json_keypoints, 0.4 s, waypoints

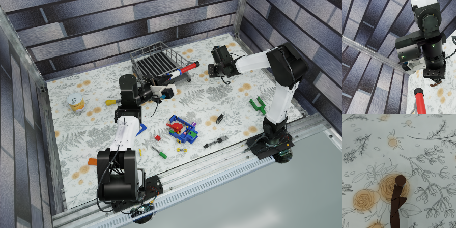R 426 -247 66, 69 -12 -72, -22 -98 -5, 12. L 251 62 294, 27 -96 -1, -49 -12 -86, 21. Camera -344 303 955, 55 -22 -81, -38 -92 0
{"right": {"points": [343.7, -233.2, 152.3, 429.7, -231.7, 67.0, 422.7, -263.1, 65.6]}, "left": {"points": [218.7, 177.6, 295.7, 240.8, 59.4, 276.4, 260.7, 64.5, 311.8]}}

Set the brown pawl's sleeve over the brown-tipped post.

{"right": {"points": [309.3, -232.1, 213.0, 396.9, -215.2, 132.1, 392.9, -233.9, 126.4]}, "left": {"points": [220.4, 177.4, 309.3, 246.1, 59.4, 293.9, 264.2, 65.9, 331.2]}}
